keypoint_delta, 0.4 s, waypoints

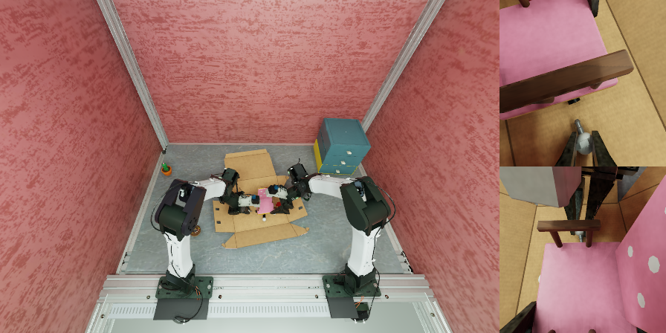R 111 816 451, -76 64 -12, -16 0 99, 78. L 2 842 430, 58 81 -6, -14 2 -99, 17. Camera 869, 1 77 64, 100 -2 0

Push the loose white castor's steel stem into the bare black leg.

R500500500499500506501500495 L498508495502500512498501483
